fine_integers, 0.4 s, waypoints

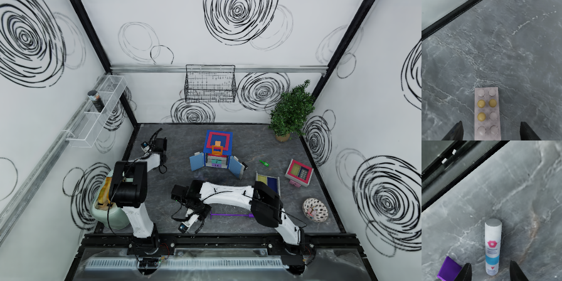R 124 102 43, 0 -1 -100, 60 80 0, 37. L 418 384 49, 42 49 -77, 76 -65 0, 52. Camera -126 52 888, 64 0 -77, 0 -100 1
12390,10214,4328,9861,29812,-84,3669,41794,38402,4913,-24643,-11280,-8904,5153

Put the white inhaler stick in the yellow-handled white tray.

12917,10216,1468,9931,29736,74,3590,41799,38394,4923,-24652,-11293,-8914,5156
